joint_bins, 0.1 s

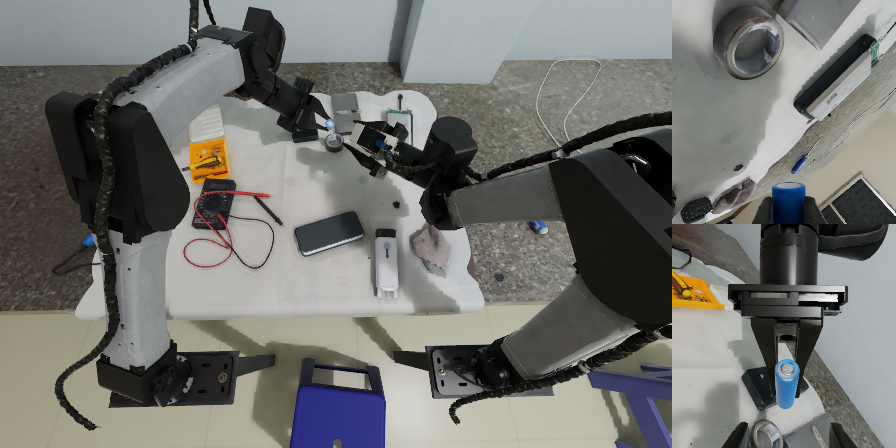R joints 18 108 42 61 -34 -40, 418 -49 153, 62 78 -7, 65 -46 60, 43. L joints -18 137 124 -53 41 -70, 486 6 118, 9 -72 -69, 65 -48 59, 17. Camera 42 -6 552, 42 -1 -91, -2 -100 0

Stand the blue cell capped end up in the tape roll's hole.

128 128 128 128 128 128 114 128 128 129 128 128 128 32
